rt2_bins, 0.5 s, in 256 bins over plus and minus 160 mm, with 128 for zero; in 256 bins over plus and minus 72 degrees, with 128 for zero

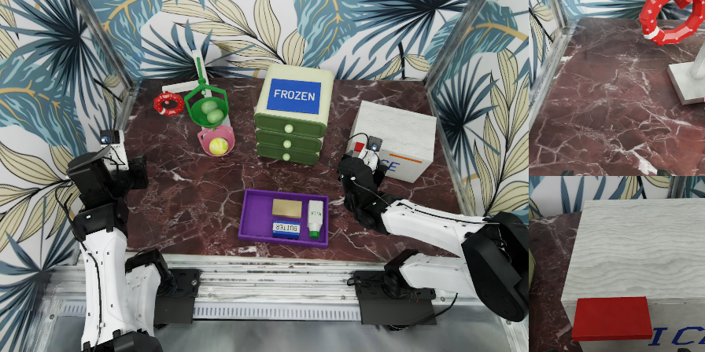R 317 -243 136, 89 -30 -35, -33 -94 -1, 64. L 266 363 210, 87 8 -48, 8 -100 -2, 44. Camera -127 11 844, 48 3 -88, 1 -100 -2

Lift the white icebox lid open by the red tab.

0 133 121 119 126 131 126 67 128 128 128 128 128 128 125
